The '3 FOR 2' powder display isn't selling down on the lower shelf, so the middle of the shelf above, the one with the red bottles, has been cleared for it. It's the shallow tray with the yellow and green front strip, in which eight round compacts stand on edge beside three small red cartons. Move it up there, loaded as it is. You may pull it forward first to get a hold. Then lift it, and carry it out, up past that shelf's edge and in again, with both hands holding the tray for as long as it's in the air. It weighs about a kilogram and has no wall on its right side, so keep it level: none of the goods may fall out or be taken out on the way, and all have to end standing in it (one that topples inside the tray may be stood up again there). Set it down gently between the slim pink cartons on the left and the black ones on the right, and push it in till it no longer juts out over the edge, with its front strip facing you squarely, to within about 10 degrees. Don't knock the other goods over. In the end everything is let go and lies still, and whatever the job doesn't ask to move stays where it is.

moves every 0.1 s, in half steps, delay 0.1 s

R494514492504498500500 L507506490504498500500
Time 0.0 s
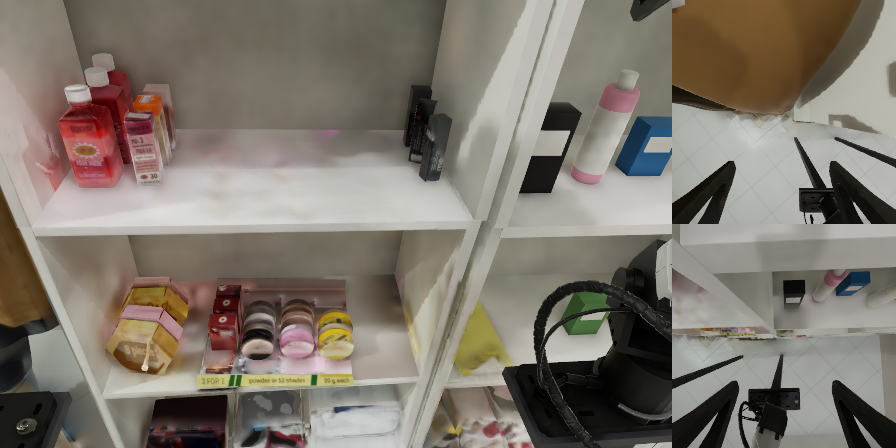C537 R582521370495588547599500511094 L372522364495587548600500509094

R489528487510496501500 L513514479508496499500
R475554478518490499500 L532524462518494499500
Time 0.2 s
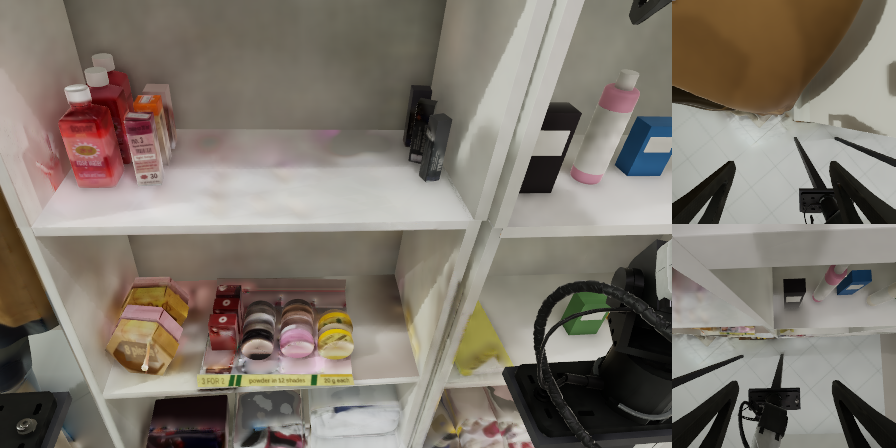C537 R581525368495589545599500511094 L373526364497588547600498509094

R464562476528486496500 L545518449530490502500
R449580483529476490494 L565518446540492503500
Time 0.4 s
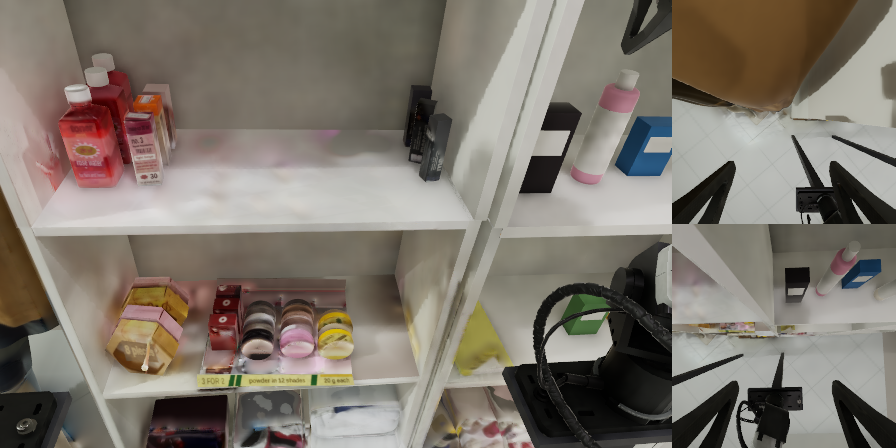C537 R579532364494588547599499513094 L376530358497587548599497513094

R442588496529472486494 L577522455544494503500
R442598508525472480493 L586532472544500501494
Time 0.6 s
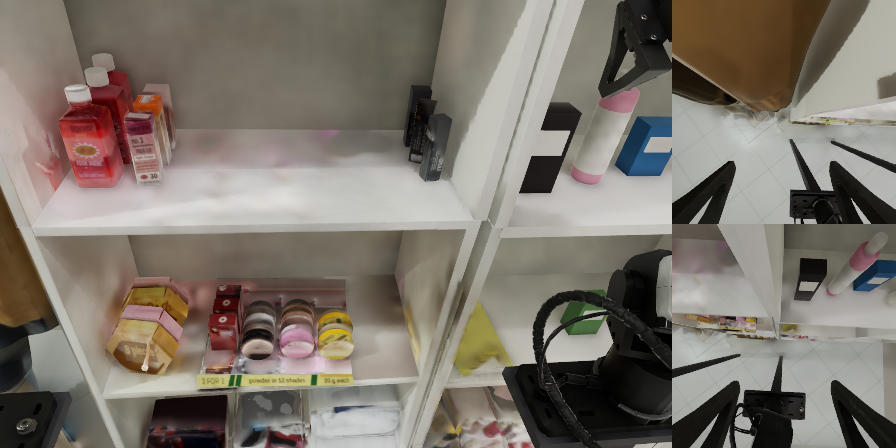C537 R572541360490586551596496526089 L382534352494583555599497515094

R449598517523478479500 L591538484540504501494
R452598527519484477495 L594538500536510502494
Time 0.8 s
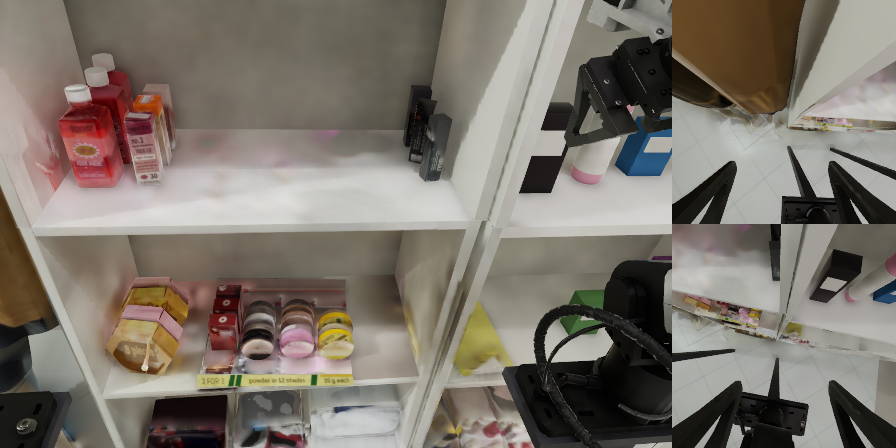C537 R566552358487586550591490540085 L390539349494579562599496514089

R454596533519488477500 L599538510532512502500
R452596537519488477494 L604536523528516502500
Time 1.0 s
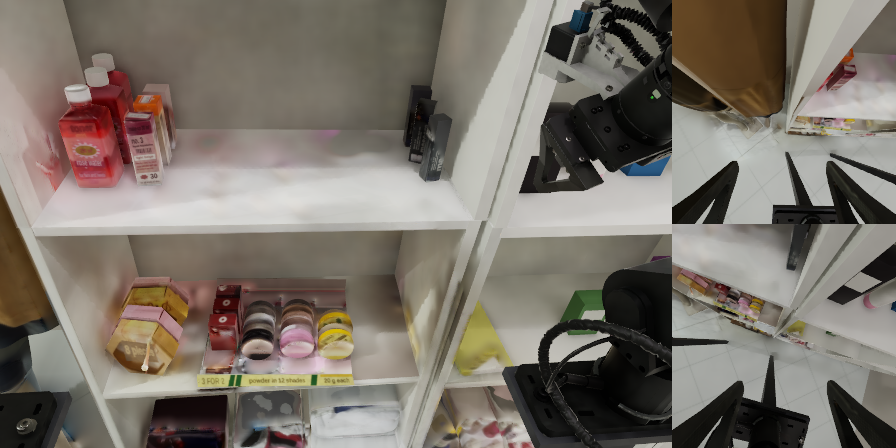C537 R561562358489587548585483549083 L398544348495575566599497510087

R449598541517486479500 L600540528524516500500
R443600546513482479494 L592540530518510503495
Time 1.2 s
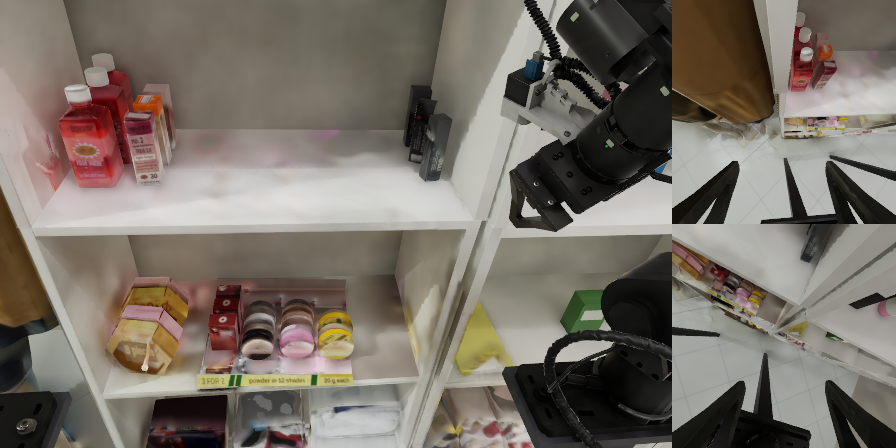C537 R557573358492588547580477556079 L409549349502571571600497499087

R435602546511478481500 L582540533516506505495
R429602549511474485494 L575540539516500505495
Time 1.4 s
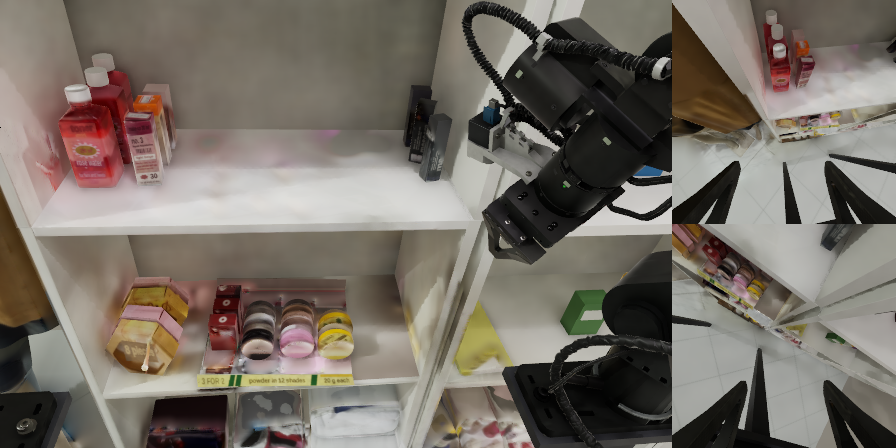C537 R553584359497590544573472562075 L420554351510570571599498488082

R421602551511468487500 L565538544518494505500
R417602555511464489494 L563532550520492505500
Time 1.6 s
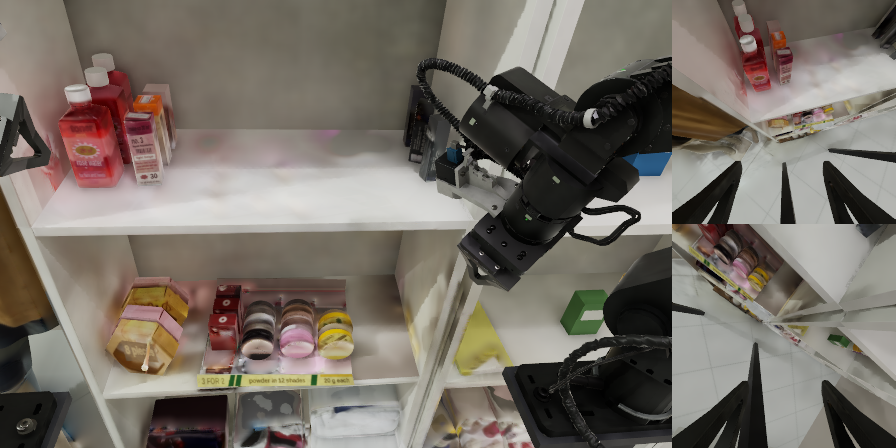C537 R550595360501592540566470569071 L429560352514571569598500480080

R412600558513460491500 L564528556524492504500
R410602560514456495494 L568528560524494504494
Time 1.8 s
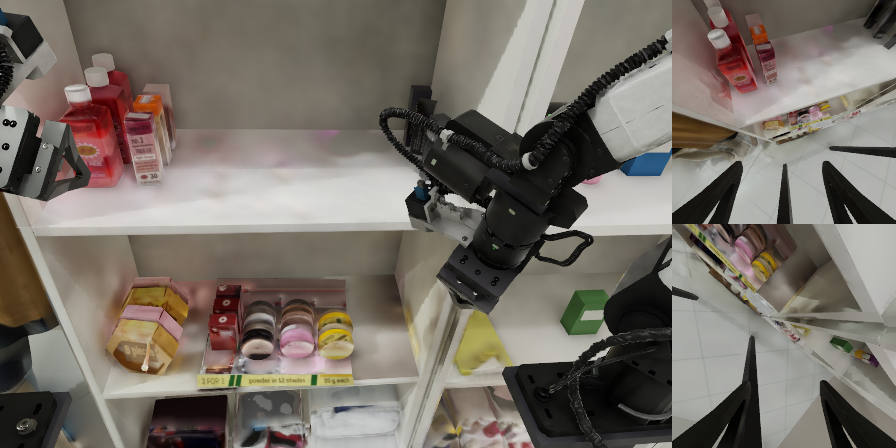C537 R546606361504593536557468576068 L436565354516570570597503475080

R408604560512456497500 L574532561524498504494
R410606560512454497493 L572524560526498500495
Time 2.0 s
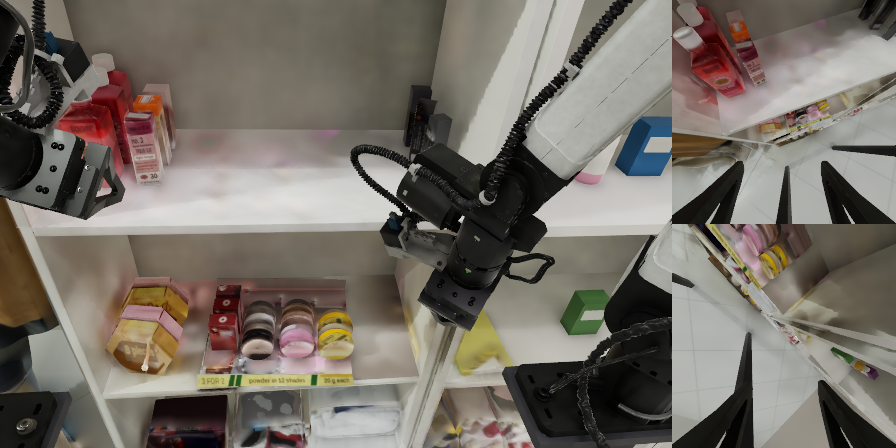C537 R543617363506594534547467582064 L442571356516570569595507471074

R400604565510454499495 L570514556530498498500
R394604569510452503493 L559500550530498494500
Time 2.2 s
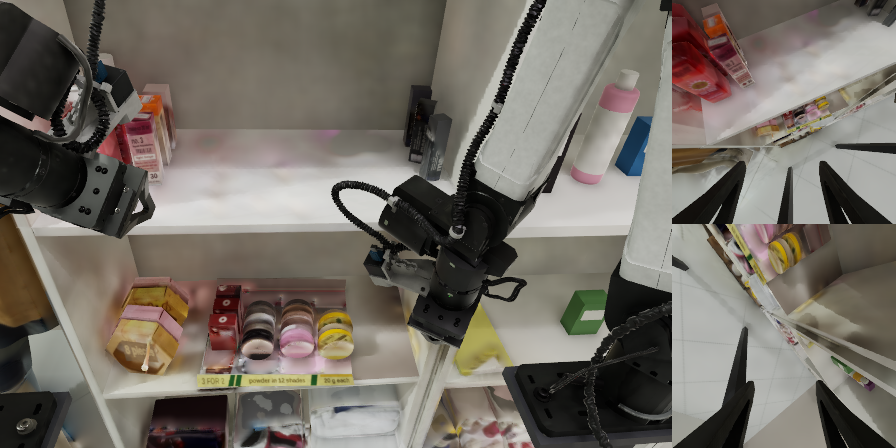C537 R539627365507594534537466587060 L448576359516570569594511468073

R400610565508454501495 L553494543530498492500
R413618554506454500493 L538486538525496490500
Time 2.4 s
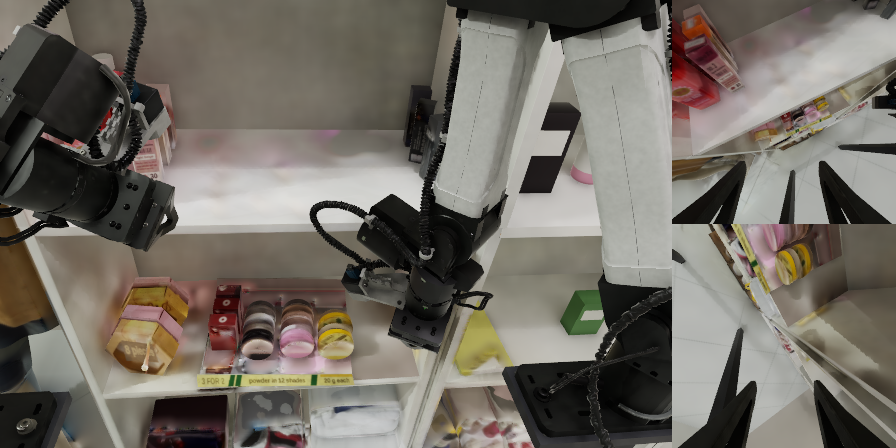C537 R532636370505593535527465590055 L453579361517568571593513466073

R423622545504454496495 L530484530521496491500
R432626540504456496492 L516480523517494491500
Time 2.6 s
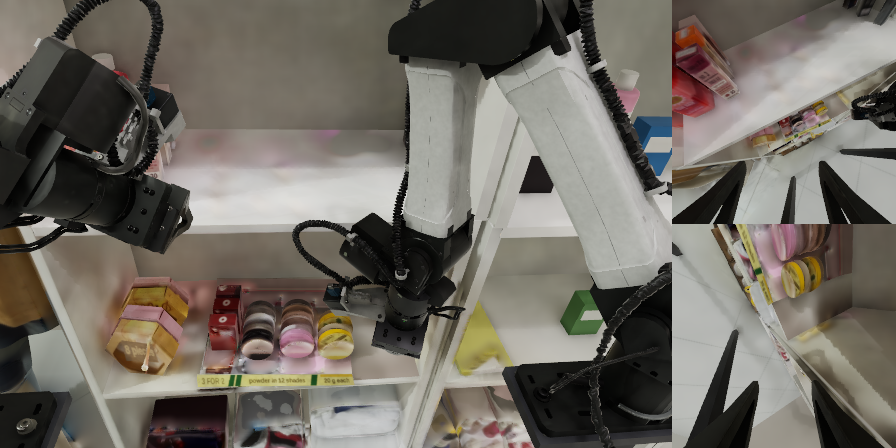C537 R527647374503593536518464592051 L455579362518566573593514465073

R436628540504456494495 L509480515513492491500
R448618535504460494493 L503484512512492493500
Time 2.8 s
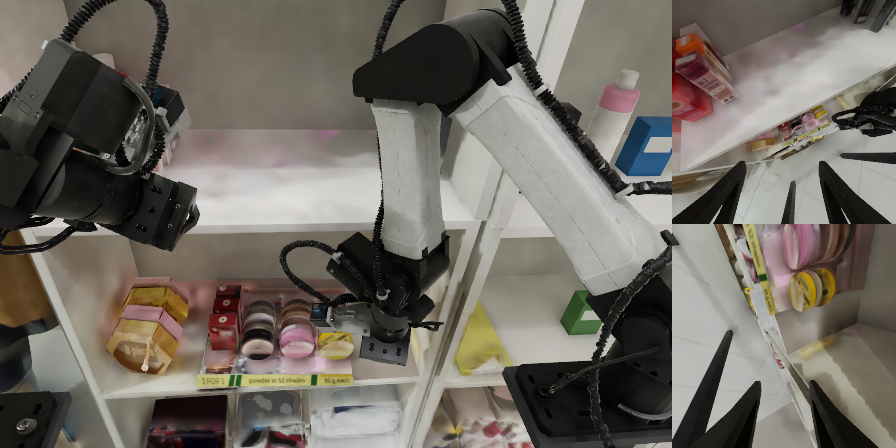C537 R523658377502593537508463593046 L456578363518563575593513466073

R458610529502464494500 L501488508508494495500
R471590522502472496495 L499490508508494495500
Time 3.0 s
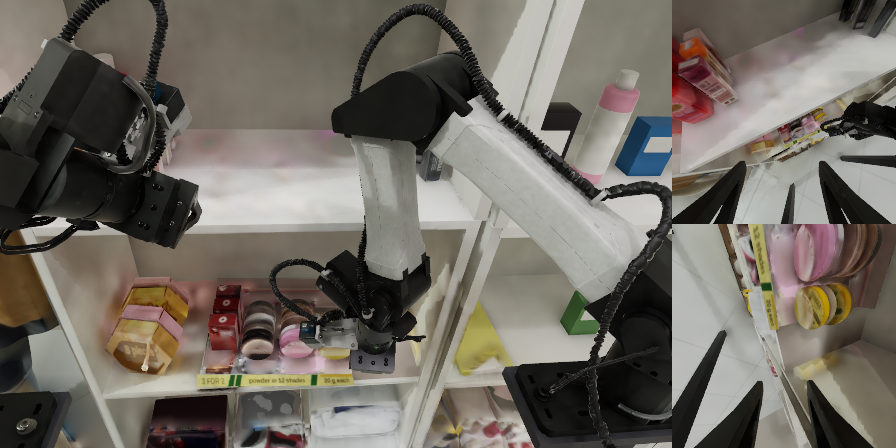C537 R519667380500593538499462593042 L457578364519563576593513466073

R477578518502476496500 L498492506506494496500
R486556507500482496500 L498494504506496496500
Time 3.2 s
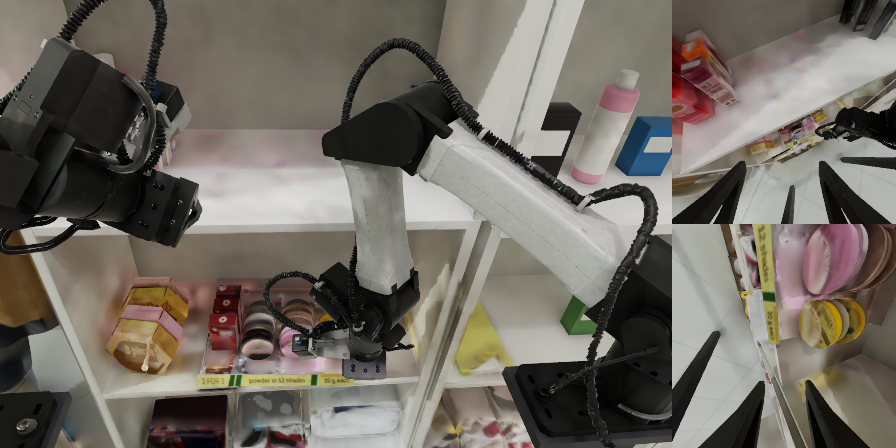C537 R517673382499592539493461592040 L456578364518562577594513468073

R492544505500486498500 L500494504
R498528500500490498500 L500496502
